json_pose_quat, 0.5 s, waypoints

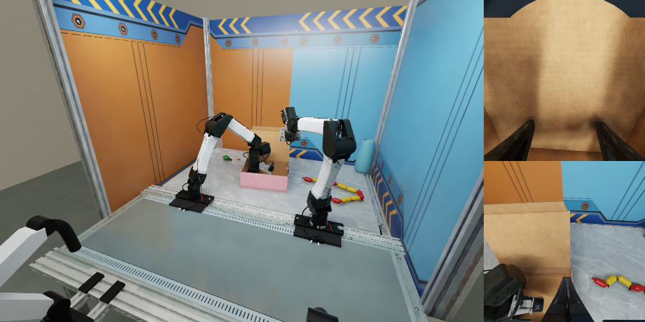R 348 -101 272, 84 15 -52, 16 -99 -3, 0. L 290 73 16, 2 -4 -100, -99 -16 -1, 80. Camera -828 -270 634, 86 33 -39, 36 -93 0
{"right": {"position": [0.348, -0.101, 0.272], "rotation": [0.053, -0.869, -0.060, -0.489], "gripper": 0.000}, "left": {"position": [0.290, 0.073, 0.016], "rotation": [0.008, 0.761, -0.648, 0.020], "gripper": 0.080}}

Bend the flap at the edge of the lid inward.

{"right": {"position": [0.486, -0.043, 0.321], "rotation": [0.038, -0.841, -0.057, -0.536]}, "left": {"position": [0.286, 0.074, -0.013], "rotation": [0.001, 0.762, -0.647, 0.003]}}
